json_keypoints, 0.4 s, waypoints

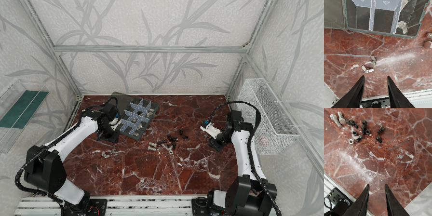R 258 -310 154, 27 26 -93, 69 -72 -1, 31. L 298 203 121, 14 -2 -99, -30 -95 -3, 44. Camera -118 -62 888, 64 0 -77, 0 -100 0
{"right": {"points": [226.3, -342.3, 265.0, 240.6, -292.2, 153.9, 275.8, -328.7, 153.6]}, "left": {"points": [281.5, 205.2, 239.8, 288.6, 172.5, 120.2, 308.1, 233.8, 121.9]}}

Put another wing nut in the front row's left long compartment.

{"right": {"points": [226.8, -342.6, 264.4, 241.4, -292.5, 153.4, 276.7, -329.0, 153.1]}, "left": {"points": [265.2, 227.3, 205.0, 273.4, 191.7, 86.1, 292.1, 254.8, 86.7]}}
